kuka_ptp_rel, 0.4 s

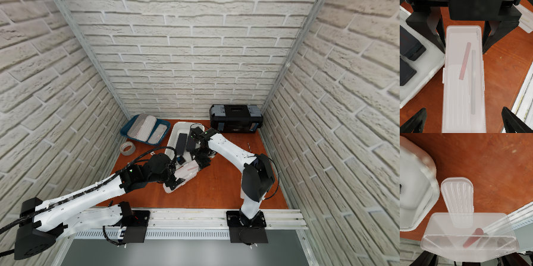R joints 38 104 89 -71 -19 95, 245 -44 147, -17 30 -94, -84 -54 -2, 68. L joints -53 65 50 -34 2 3, 185 47 181, 35 -54 -76, -84 -54 0, 93. Camera -47 -57 800, 63 0 -78, 0 -100 1

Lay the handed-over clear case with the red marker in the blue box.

R: GRIP(44.6)
L: PTP_REL {A1 -0.01, A2 4.63, A3 -4.65, A4 9.85, A5 -0.10, A6 0.02}
L: GRIP(93.2)
